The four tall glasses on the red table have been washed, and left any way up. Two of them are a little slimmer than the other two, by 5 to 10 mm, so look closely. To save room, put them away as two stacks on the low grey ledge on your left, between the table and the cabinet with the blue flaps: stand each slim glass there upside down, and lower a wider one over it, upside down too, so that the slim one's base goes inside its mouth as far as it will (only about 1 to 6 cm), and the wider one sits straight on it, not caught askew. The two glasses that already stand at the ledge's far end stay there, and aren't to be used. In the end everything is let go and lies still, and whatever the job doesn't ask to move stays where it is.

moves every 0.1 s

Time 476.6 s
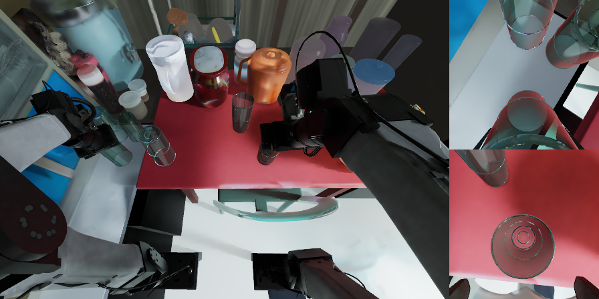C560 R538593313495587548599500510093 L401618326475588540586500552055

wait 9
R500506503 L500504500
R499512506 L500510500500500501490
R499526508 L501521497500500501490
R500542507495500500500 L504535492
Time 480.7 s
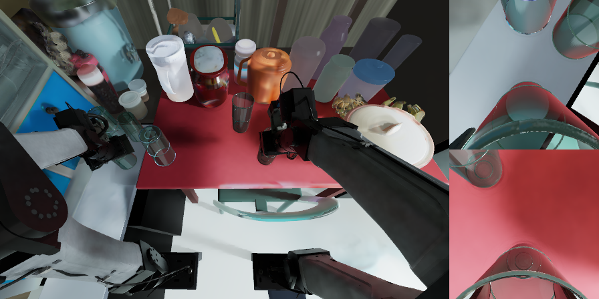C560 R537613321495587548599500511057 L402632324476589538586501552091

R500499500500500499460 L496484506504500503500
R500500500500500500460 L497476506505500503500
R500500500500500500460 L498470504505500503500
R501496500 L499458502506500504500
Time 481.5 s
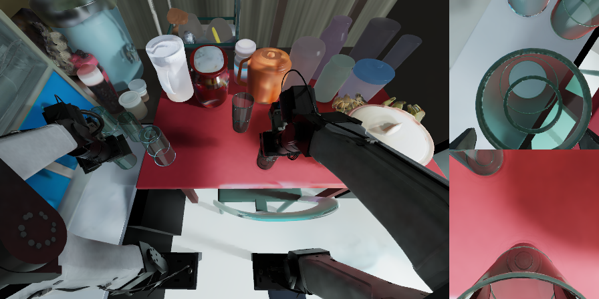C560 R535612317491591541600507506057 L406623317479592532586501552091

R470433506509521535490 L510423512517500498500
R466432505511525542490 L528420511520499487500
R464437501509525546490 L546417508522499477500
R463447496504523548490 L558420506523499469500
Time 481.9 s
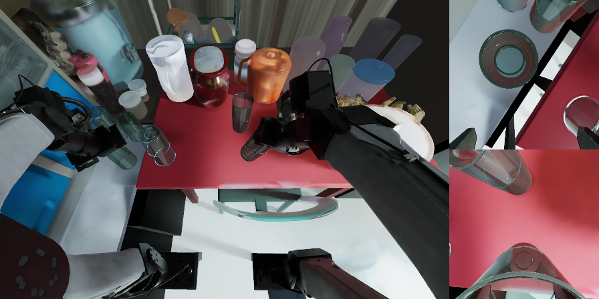C560 R526597318471581550590542485057 L416608314494593537582484554091

R464456492500521550490 L565424505523498464500
R463466485494518551490 L568432503519498460500
R463469482490515551490 L569436501517498458500
R462469479486510551490 L568438500514498457500
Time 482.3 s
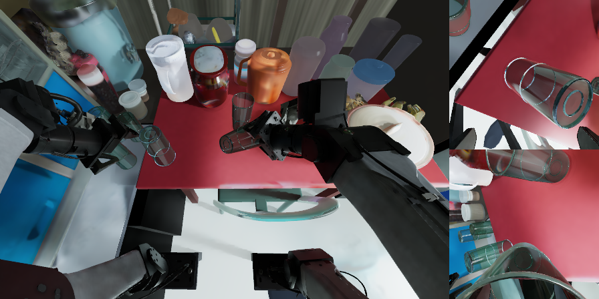C560 R517589315447564555557575467057 L435596310529586542565450558091

R462468477484507551490 L568438498512498457500
R463468475483502549490 L565438497509498456500
R464469473481499546490 L563439494506498455500
R467472474484495539490 L560442492502499455500
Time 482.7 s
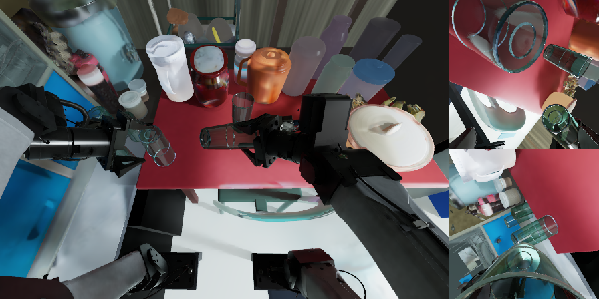C560 R508583311426543552517586452057 L454587307561567541534430563091

R471474476488493531490 L557444490500500456500
R478479480494492521490 L550453488497501462500
R485482485499493514490 L544463486495502467500
R490485489502495508490 L532472488497502476500
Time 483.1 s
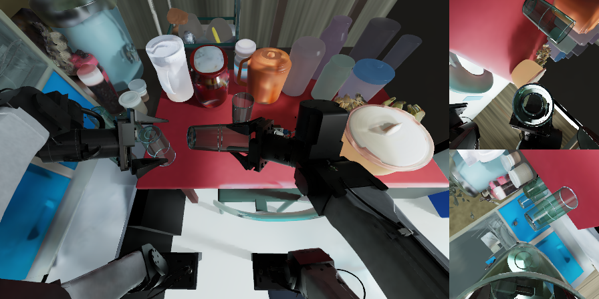C560 R502581307417532546502584446057 L468579304581548535510430571091

R493486491502496505490 L522479491499501484500
R495486492503497504490 L513482496502500490500
R496486493505497503490 L508484498504500494500
R496486493505497502490 L506484499505499495500
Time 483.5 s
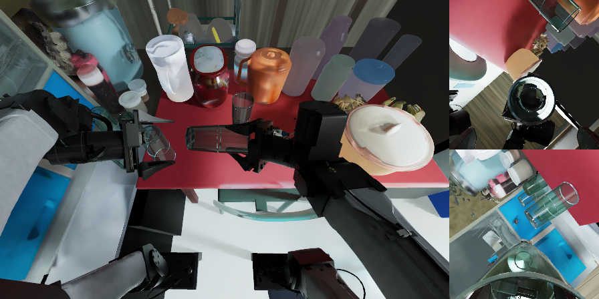C560 R502580306416530545500583444057 L472578302586541532504434575091

R496486494505497502490 L505484499506499496500
R497489495504497502490 L505485498506500496500
R498492498503498501490 L505484498506500497500
R499496499 L504486499507500498500
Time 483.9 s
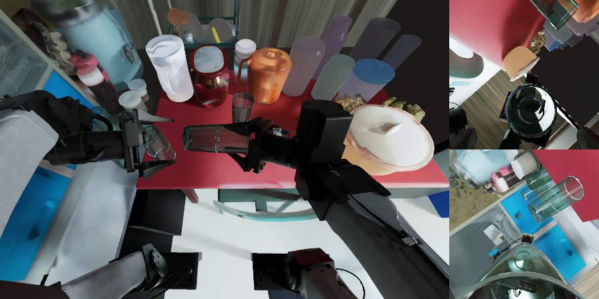C560 R501578305414528544500585447057 L473576302587538532501433574091

R500497500 L503489499506500499500
R500498500 L501493499503500499500
R500498501 L500497500
hold
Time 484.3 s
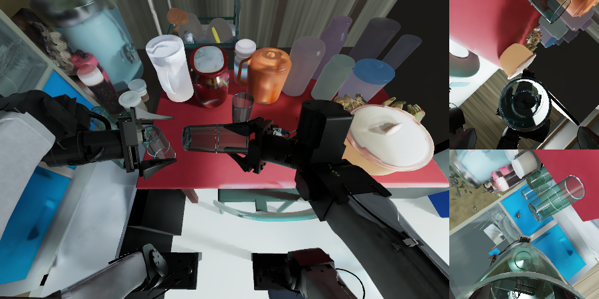C560 R501578305414527544500585447057 L473574302587536534500431572091

hold
hold
hold
hold
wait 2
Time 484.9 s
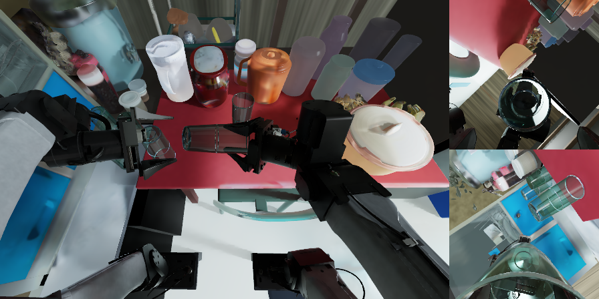C560 R501578305414527544500585447057 L473574302587535534501430572091

L504502502490495497500
L509505503479490493500
L518510502479490494500
L524518499480491495500
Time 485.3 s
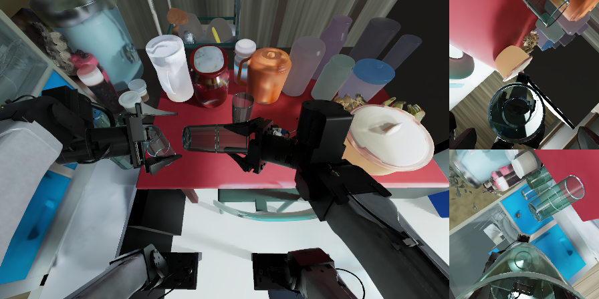C560 R501578305414527544500585447057 L476574304586535536497432573091

L529519500486493498500
L532519502489495500500
L531516501491497500500
L528516501493498500500
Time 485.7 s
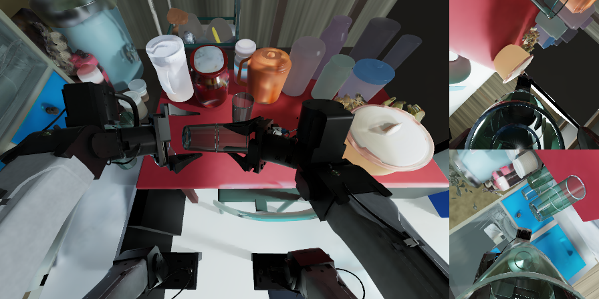C560 R501577305414527544500585448057 L488576306587534536499429570091

L520514499495498500500
L515512498496499500500
L507511499496498501500
L502510500496497501500
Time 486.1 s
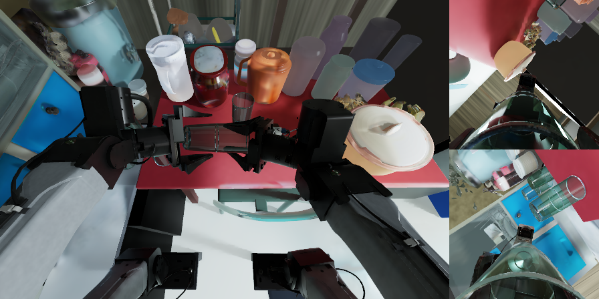C560 R501577305414527544500585448057 L494577305588533534500428570091

L499510500496497501500
L499509500496497501500
L499509500497497501500
L499509500497497501500
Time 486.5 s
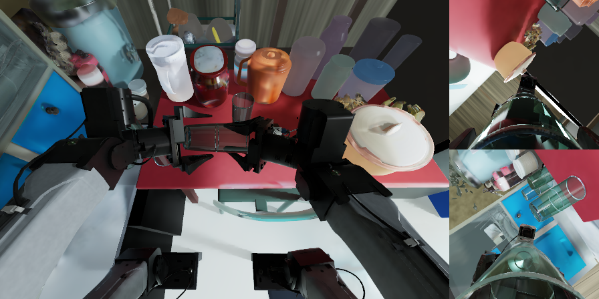C560 R501577305414527544500585448057 L494578306587534535499429571091

L499507500497498501500
L499504500
L500502500
hold
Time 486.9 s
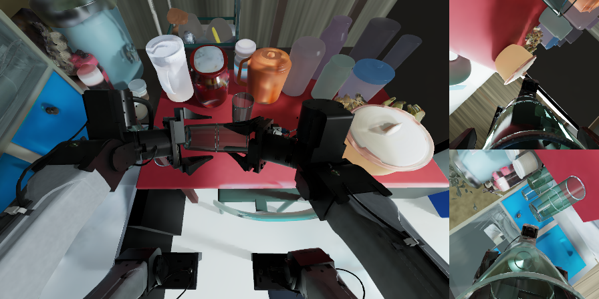C560 R501577305414527544500585448057 L493579306586535536499430572091

hold
L500501499500500500460
L500501499500500500460
L500500500500500500460
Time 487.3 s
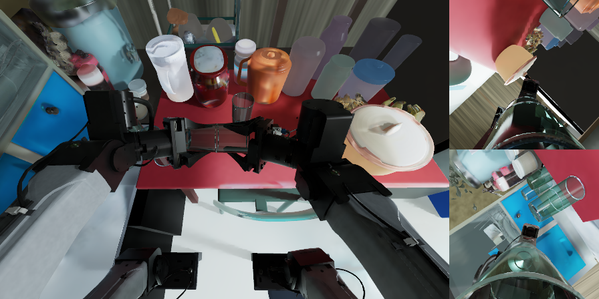C560 R501577305414527544500585447057 L493579306586536536499431572055

L500499500500500500460
L500499499500500500460
L500499499500500500460
R500499500500500501536
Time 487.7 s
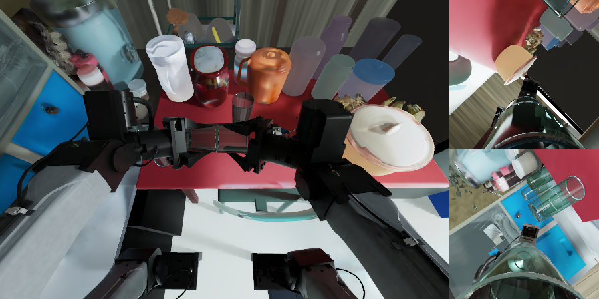C560 R501577305414527544500585448060 L493579306586536536499431572055

R500499500500500500536
R499499498501498500529 L501498499502501500490
R498502494501497500500 L502495499504503499490
R502501489504493500500 L500493497509506499490
